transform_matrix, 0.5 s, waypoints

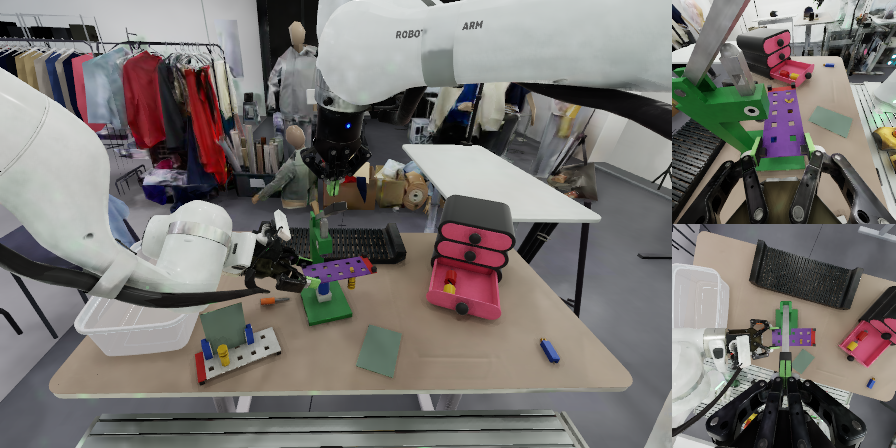R 425 1 356, 25 7 -97, 28 -96 0, 0. L 439 43 131, 25 -85 -46, -96 -29 0, 71. Camera -118 11 589, 86 -3 -50, -2 -100 2
right matrix: 0.928 0.278 0.247 0.425 0.270 -0.961 0.067 0.001 0.256 0.004 -0.967 0.356; gripper: 0.000
left matrix: 0.132 -0.958 0.254 0.439 -0.445 -0.286 -0.849 0.043 0.886 -0.001 -0.464 0.131; gripper: 0.071

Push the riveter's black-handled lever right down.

left matrix: 0.120 -0.960 0.251 0.457 -0.445 -0.278 -0.851 0.048 0.887 -0.010 -0.461 0.119; gripper: 0.031
